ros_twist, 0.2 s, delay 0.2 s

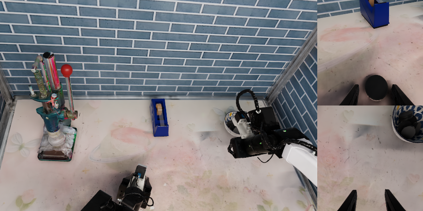R 412 -246 130, 40 6 -91, 12 -99 -1, 44. L 370 87 15, 85 -35 -40, -39 -92 -1, 52. Camera 3 194 888, 61 -19 -77, -12 -98 14

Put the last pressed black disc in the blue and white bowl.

right_twist: {linear: {x: -0.043, y: 0.255, z: -0.031}, angular: {x: 0.00, y: 0.07, z: 0.49}}
right_gripper: {position: 0.043}
left_twist: {linear: {x: -0.103, y: 0.157, z: 0.089}, angular: {x: -0.02, y: 0.01, z: 0.16}}
left_gripper: {position: 0.052}
